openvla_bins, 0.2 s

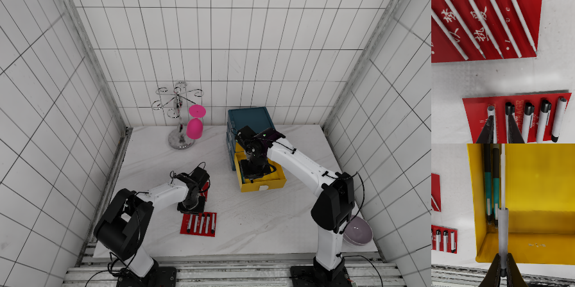R 141 132 853, -3 58 82, 99 -9 11, 9. L -88 280 898, 6 59 81, 99 6 -12, 14. Camera 906, 1 -64 -77

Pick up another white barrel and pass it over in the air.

128 127 128 128 128 127 0 128 128 128 128 129 129 40
